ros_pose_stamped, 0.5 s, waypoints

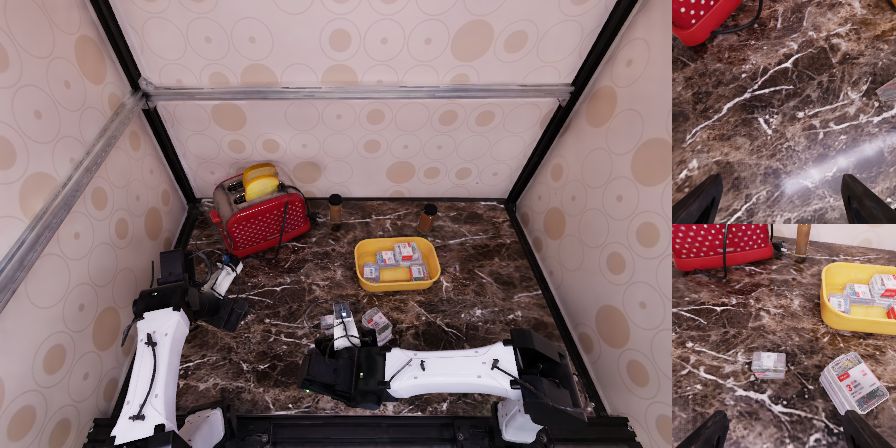R 183 42 153, 80 9 -60, 15 -99 4, 79. L 243 306 173, 44 -22 -87, -43 -91 1, 87. Camera -123 64 895, 65 -1 -76, 0 -100 0
right_pose: {position: {x: 0.1827, y: 0.0422, z: 0.1530}, orientation: {x: -0.890, y: -0.076, z: -0.450, w: 0.015}}
right_gripper: {position: 0.0790}
left_pose: {position: {x: 0.2435, y: 0.3063, z: 0.1728}, orientation: {x: 0.944, y: -0.210, z: 0.248, w: 0.059}}
left_gripper: {position: 0.0873}

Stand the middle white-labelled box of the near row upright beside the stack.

right_pose: {position: {x: 0.1842, y: 0.0414, z: 0.1615}, orientation: {x: -0.886, y: -0.069, z: -0.458, w: 0.020}}
right_gripper: {position: 0.0796}
left_pose: {position: {x: 0.2433, y: 0.3062, z: 0.1727}, orientation: {x: 0.944, y: -0.210, z: 0.247, w: 0.060}}
left_gripper: {position: 0.0876}
